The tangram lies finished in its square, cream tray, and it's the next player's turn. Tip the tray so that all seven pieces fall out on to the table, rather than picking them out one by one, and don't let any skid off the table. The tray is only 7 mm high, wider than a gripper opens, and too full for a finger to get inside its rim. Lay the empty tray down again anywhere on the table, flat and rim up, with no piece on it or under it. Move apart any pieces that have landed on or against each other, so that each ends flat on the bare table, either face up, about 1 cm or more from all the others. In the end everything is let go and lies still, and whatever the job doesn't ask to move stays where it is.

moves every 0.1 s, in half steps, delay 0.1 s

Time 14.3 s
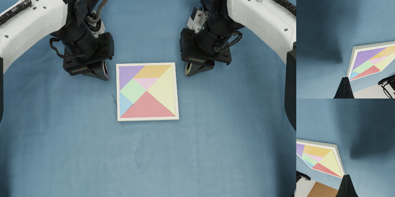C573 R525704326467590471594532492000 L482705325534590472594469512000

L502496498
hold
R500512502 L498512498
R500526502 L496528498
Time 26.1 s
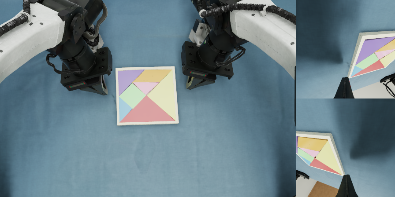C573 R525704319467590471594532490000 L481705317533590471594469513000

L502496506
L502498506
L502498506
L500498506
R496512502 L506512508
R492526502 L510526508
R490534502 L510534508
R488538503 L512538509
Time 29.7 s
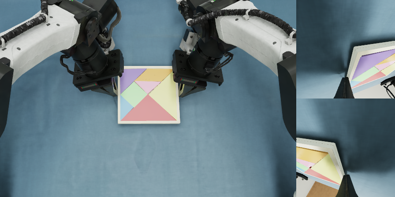C573 R522709316468589467595530490000 L486709317533590470595469511000

R445442529517508521500 L537452512509504480500
R444442533519506523500 L537456518511504477500
R444440537525504525500 L539462520515504477500
R444438541529502525500 L541460524521502477500
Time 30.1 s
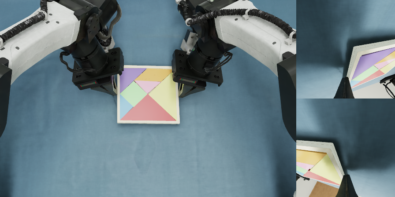C573 R521709316468589466595529488000 L486707317532589469595470511000

R444434543535502526500 L541456526527502477500
R444432541539502524500 L541450524531502476500
R446432541543502524500 L543448520533502476500
R448438539543502524500 L543450514535502476500
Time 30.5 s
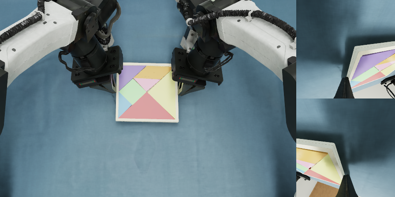C573 R521706316468590470595530489000 L485705318531591473595470509000

R448442541543502524500 L545456512533502476500
R448444543545502526500 L545458512533502476500
R448442545547502526500 L545456518535500476500
R446440547547500526500 L545454518535500476500
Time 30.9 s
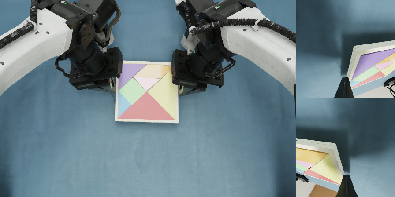C573 R521703315469592477595530492000 L485703318532593481595469504000

R446436549549500526500 L545452520535500476500
R446438549549502526500 L545452520537500476500
R446436547549502528500 L545454520537500476500
R444434549549502528500 L545452520537500476500
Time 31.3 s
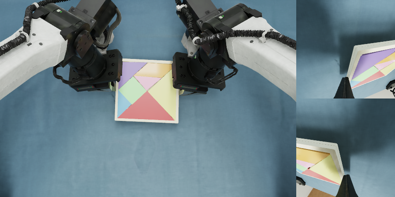C573 R521701315469594486595530495000 L486700317532594489595468501000

R444432551551502528500 L545452522537498476500
R444430551551500528500 L545450524539498476500
R444430549551500528500 L545450522539500474500
R444428549553500529500 L545448524541500474500
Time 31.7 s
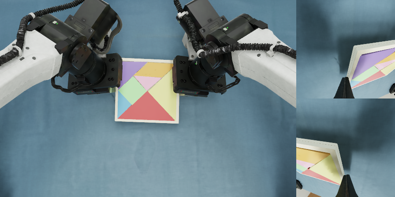C573 R521699314470595495595530499000 L486698316531595498595469497000

R444428549551500530500 L545448524539500474500
R444428549549500530500 L545450524537500474500
R444430547543500528500 L543454524533500474500
R444434543539500528500 L543458522529500475500
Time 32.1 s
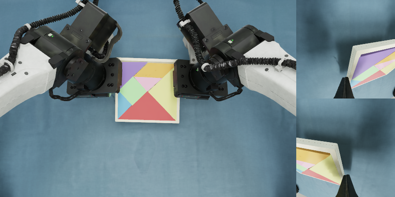C573 R521697314470595503595530502000 L486696316532595506595469493000

R452442540535500526500 L537464520523498479500
R460448540531502523500 L531468519519498481500
R466452540529504519500 L523472521517496485500
R472454539527504517500 L515476519517494487500
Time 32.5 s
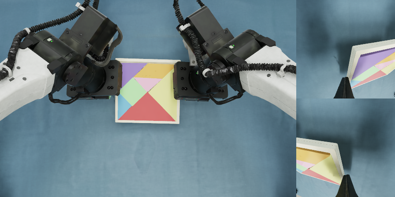C573 R521697313470595506595530504000 L486696315531595509595469492000

R472454539527504517500 L515476519517494487500
R472454539527504517500 L515476519517494487500
R472454541527504517500 L517474521517494487500
R472454539527504517500 L517474521517494487500
R472454539527504517500 L517474521517496487500
R472454541527504517500 L517474521517496487500
R474458539525504517500 L517476521515496487500
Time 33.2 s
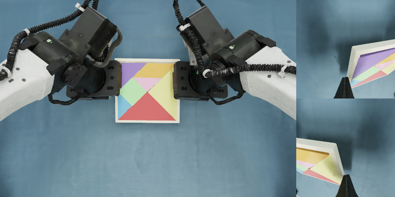C573 R521697314470595507595530504000 L485695315531595509595470493000

R474468533521502515500 L519482519513498487500
R475480527515500513500 L519488517510500490500
R477488521511500512500 L521492513508502490500
R479492517508498510500 L521490511506502490500
